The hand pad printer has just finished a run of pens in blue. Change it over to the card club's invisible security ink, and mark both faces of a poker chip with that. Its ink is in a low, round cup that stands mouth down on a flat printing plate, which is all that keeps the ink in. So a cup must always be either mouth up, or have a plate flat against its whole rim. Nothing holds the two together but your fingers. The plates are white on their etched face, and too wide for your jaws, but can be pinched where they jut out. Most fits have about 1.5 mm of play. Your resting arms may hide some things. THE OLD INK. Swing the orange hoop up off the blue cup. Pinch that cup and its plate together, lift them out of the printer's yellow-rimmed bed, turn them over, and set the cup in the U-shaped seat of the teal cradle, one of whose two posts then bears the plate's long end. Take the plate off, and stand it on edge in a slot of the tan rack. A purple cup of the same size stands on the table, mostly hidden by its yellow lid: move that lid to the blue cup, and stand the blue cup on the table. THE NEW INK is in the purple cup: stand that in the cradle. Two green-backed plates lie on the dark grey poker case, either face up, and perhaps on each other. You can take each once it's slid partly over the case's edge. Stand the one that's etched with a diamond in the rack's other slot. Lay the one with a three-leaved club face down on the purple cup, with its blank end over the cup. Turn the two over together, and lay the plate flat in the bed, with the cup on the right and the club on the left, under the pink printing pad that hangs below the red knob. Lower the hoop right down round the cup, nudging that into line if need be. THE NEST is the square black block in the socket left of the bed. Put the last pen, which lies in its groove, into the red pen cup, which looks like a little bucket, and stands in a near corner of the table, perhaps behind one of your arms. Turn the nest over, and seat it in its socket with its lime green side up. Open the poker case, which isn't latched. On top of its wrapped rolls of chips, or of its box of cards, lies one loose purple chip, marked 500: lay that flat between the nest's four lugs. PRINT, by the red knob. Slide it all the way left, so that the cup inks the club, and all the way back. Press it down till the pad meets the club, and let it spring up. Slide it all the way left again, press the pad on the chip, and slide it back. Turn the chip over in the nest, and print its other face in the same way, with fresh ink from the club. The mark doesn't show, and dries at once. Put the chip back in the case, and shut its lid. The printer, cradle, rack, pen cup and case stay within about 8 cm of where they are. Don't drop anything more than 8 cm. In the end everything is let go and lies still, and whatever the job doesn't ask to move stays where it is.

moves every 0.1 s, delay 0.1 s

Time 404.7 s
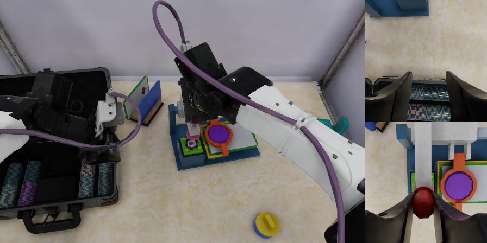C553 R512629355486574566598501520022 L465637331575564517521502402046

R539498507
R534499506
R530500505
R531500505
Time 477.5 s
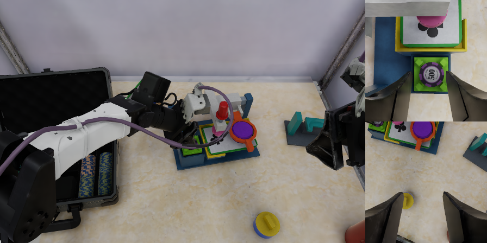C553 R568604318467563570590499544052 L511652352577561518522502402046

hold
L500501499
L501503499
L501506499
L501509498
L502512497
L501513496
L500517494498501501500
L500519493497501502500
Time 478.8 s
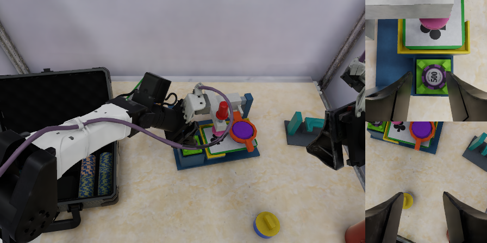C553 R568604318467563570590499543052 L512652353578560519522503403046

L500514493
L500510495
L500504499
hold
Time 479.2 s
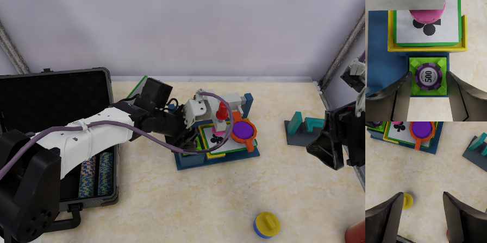C553 R568604318467563570590499543052 L512656351577561517521501402046

L499498502
L499498501
L499498501
hold
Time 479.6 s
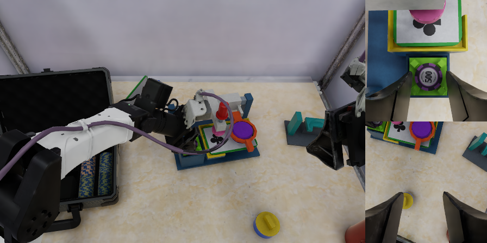C553 R568604319467563570590499543052 L512656351577561518521501402046

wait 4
L499500500
L499501500
L499503501
L499506501
L500507501
L499508500
L499507500
L499506500
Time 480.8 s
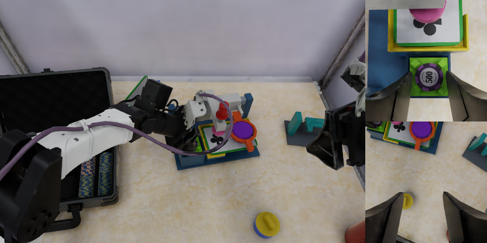C553 R568604319467563570590499543052 L512657351577561518521502402046

L500505501
L500504501
L500504501
L499504500
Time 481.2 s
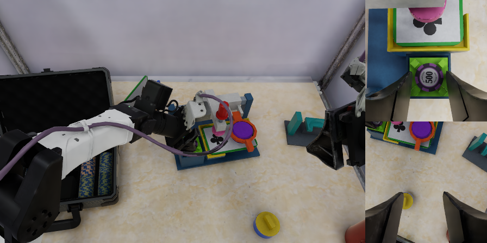C553 R568604319467563570590499543052 L512657351577561518521502402046

L499503500499500500460
L499502500499500500460
L500501500499500500463
L500501499499500500463
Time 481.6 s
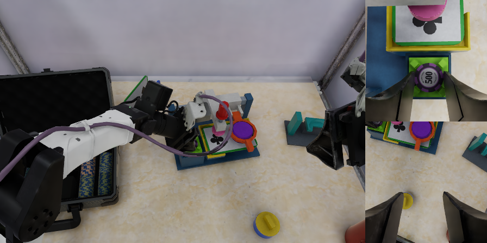C553 R568604319467563570590499543052 L512658351577561518521502402038

L500501499499500500463
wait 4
L501499499
L500497499
L500489499
L500481499
L491472497500496500490
L482463495500492501490
L456463488500481502490
L433464479500471503490
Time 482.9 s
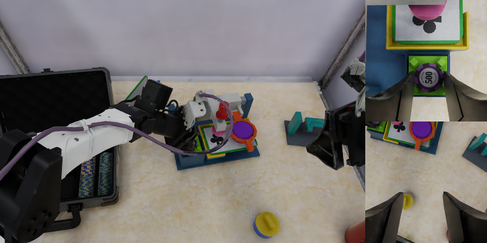C553 R568604319467563570590499543052 L510657350576563518523500403038

L412468477500461502490
L406467486504455501490
L406470491506451500490
L406475491506450500490
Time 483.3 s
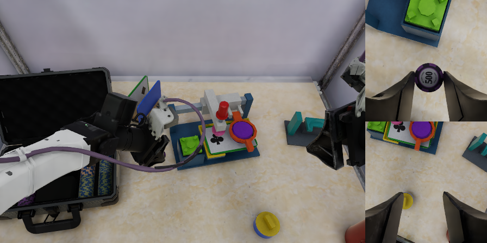C553 R568604319467563570590499543052 L485653338563568538553498415038

L405479489506450499490
L403480487507449499490
L401481485507449499490
L400483483507449499490
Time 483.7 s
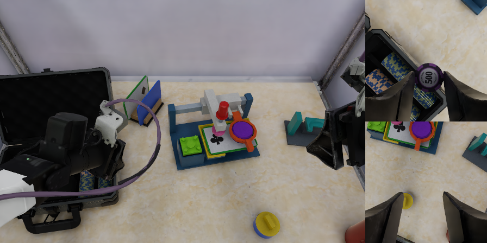C553 R568604319467563570590499543052 L457650331538568563586501448038

L401486480507451499490
L402492476505452499490
L421503477504461499490
L440510482503469499490
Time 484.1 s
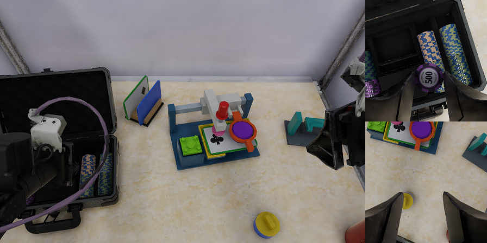C553 R568604319467563570590499543052 L428646325505562578600501493038

L466521489502481499490
L482524497503489500490
L490516503505494501490
L493508507507496501490
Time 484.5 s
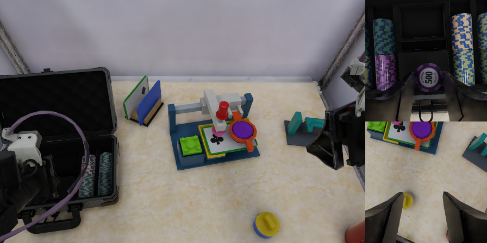C553 R568604319467563570590499543052 L418656319492566575599500511038

L493497509508496501490
L493490510508496502490
L493488509507496501490
L493489507506496501490
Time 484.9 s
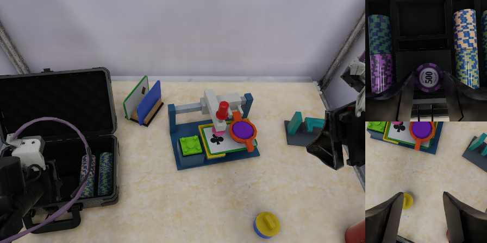C553 R568604319467563570590499543052 L418659319492565576599500511038

L493490506505496501490
L493490505505496501490
L494491505504496501490
L495493503504497501490
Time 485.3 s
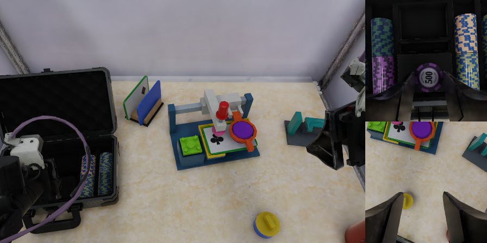C553 R568604319467563570590499543052 L417658320490563577599500513038

L497494502503498501490
L499496501
L500499500
hold
